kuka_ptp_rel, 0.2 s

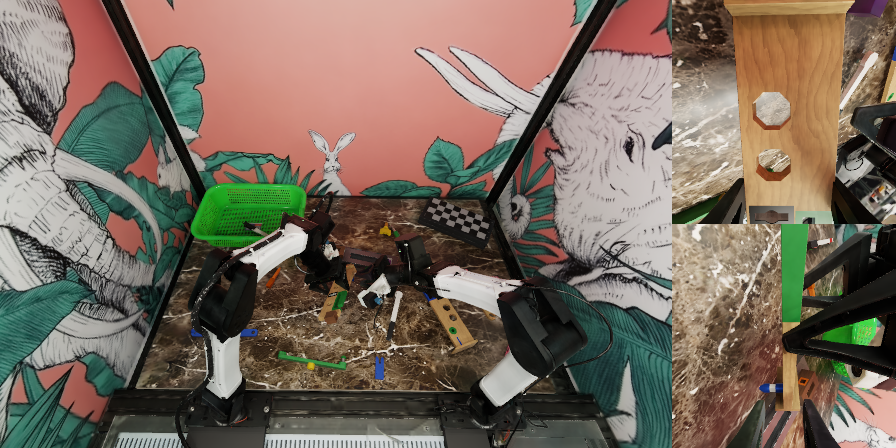R joints 29 95 51 -2 -36 -101, 313 -25 115, 22 78 -58, 48 44 76, 27. L joints -29 110 86 -62 32 -26, 280 46 114, -23 -48 -85, -1 -87 49, 58. Camera -122 54 879, 64 0 -77, 1 -100 1

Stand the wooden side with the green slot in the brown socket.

R: PTP_REL {A1 0.06, A2 0.06, A3 0.11, A4 0.07, A5 0.05, A6 0.03}
R: GRIP(26.4)
L: GRIP(17.1)
